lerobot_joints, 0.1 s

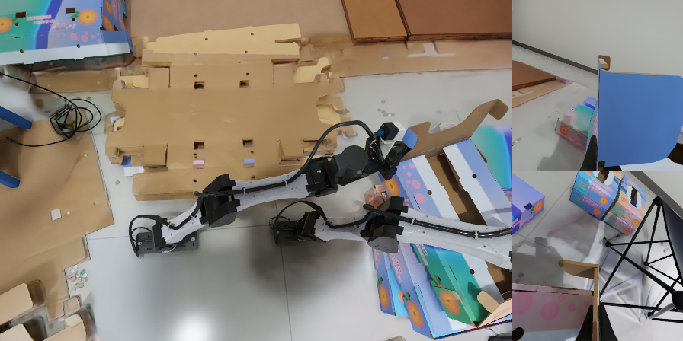R joints -117 117 146 -64 -18 -46, -191 -712 403, -8 -84 -54, -85 -22 47, 3. L joints -81 134 127 15 -8 -17, 130 -451 385, 29 -95 14, -92 -24 30, 3. Camera -151 -29 1017, 36 -6 -93, -8 -100 3
{"right_j1.pos": -117.5, "right_j2.pos": 116.9, "right_j3.pos": 146.2, "right_j4.pos": -64.3, "right_j5.pos": -18.1, "right_j6.pos": -46.5, "right_grip.pos": 3, "left_j1.pos": -80.9, "left_j2.pos": 133.9, "left_j3.pos": 127.1, "left_j4.pos": 14.5, "left_j5.pos": -7.8, "left_j6.pos": -16.7, "left_grip.pos": 3}

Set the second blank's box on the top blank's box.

{"right_j1.pos": -117.5, "right_j2.pos": 116.9, "right_j3.pos": 146.2, "right_j4.pos": -64.3, "right_j5.pos": -18.2, "right_j6.pos": -46.5, "right_grip.pos": 0, "left_j1.pos": -81.0, "left_j2.pos": 133.8, "left_j3.pos": 126.7, "left_j4.pos": 14.4, "left_j5.pos": -8.1, "left_j6.pos": -16.8, "left_grip.pos": 0}
